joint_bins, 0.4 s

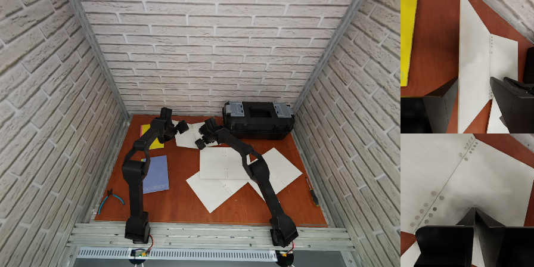R joints 31 147 122 -28 0 -12, 545 18 18, 52 30 -80, 64 -76 13, 0. L joints -9 122 97 -34 13 -33, 517 187 90, 46 -30 -83, 25 -86 44, 48. Camera -122 52 890, 63 0 -78, 1 -100 1

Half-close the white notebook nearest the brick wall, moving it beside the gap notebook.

128 128 128 127 128 128 0 124 118 115 146 124 120 142
